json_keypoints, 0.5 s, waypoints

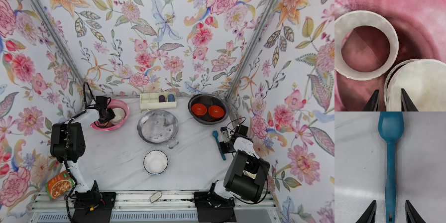R 265 -409 49, 35 4 -94, 14 -99 1, 43. L 482 333 82, 51 13 -85, 49 -86 17, 31. Camera -125 -64 872, 64 0 -77, -1 -100 0
{"right": {"points": [223.4, -413.4, 160.9, 260.8, -377.8, 48.1, 269.5, -440.3, 48.9]}, "left": {"points": [420.4, 317.4, 184.5, 494.1, 310.9, 86.7, 469.3, 354.1, 78.2]}}

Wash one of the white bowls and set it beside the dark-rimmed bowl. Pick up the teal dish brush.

{"right": {"points": [224.2, -415.1, 128.3, 262.0, -381.3, 15.5, 270.3, -440.4, 16.4]}, "left": {"points": [420.5, 317.3, 184.7, 494.1, 311.2, 86.8, 469.6, 353.8, 78.4]}}
